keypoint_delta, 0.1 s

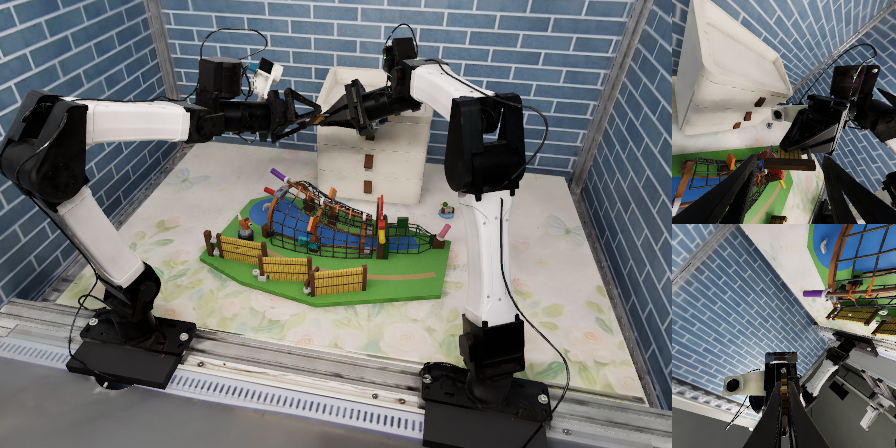R -21 413 871, -93 35 9, 18 68 -71, 6. L -57 402 859, 87 21 44, 45 -70 -55, 69. Camera 704, 0 62 79, 100 0 0

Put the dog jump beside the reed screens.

R500500500501503496499496504 L500500500498503503502497498
